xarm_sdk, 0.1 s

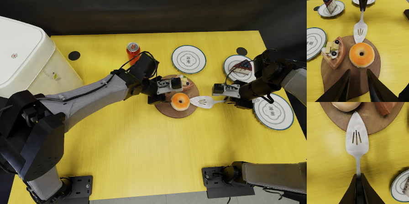R 286 -341 74, 7 19 -98, 98 -21 3, 11. L 320 -99 72, -3 -73 -68, -100 7 -3, 40. Camera 94 -5 612, 35 -5 -93, -6 -100 3
right.set_servo_cartesian([285.9, -341.4, 74.3, 178.5, -11.6, 78.1])
right.set_gripper_position(98)
left.set_servo_cartesian([320.3, -99.0, 72.3, -177.4, -46.9, -96.1])
left.set_gripper_position(372)

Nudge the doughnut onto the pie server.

right.set_servo_cartesian([285.9, -341.4, 74.7, 178.5, -11.6, 78.1])
right.set_gripper_position(0)
left.set_servo_cartesian([315.0, -98.9, 39.2, -180.7, -44.9, -93.2])
left.set_gripper_position(365)
